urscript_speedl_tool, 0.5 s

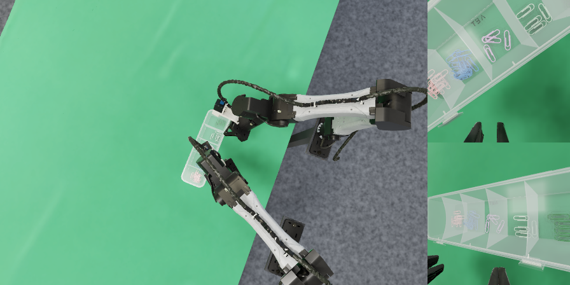R 42 856 105, -59 76 -27, 33 54 78, 2. L 14 866 -18, -11 97 20, 85 -1 52, 15. Camera 961, 0 100 8, 100 0 0

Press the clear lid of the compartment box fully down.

speedl(in_tool([0.055, -0.073, 0.040, -0.64, -0.42, -0.17]), a=5) # right
rq_move(251) # right
speedl(in_tool([-0.051, -0.028, -0.016, -0.36, 0.34, -0.85]), a=5) # left
rq_move(252) # left
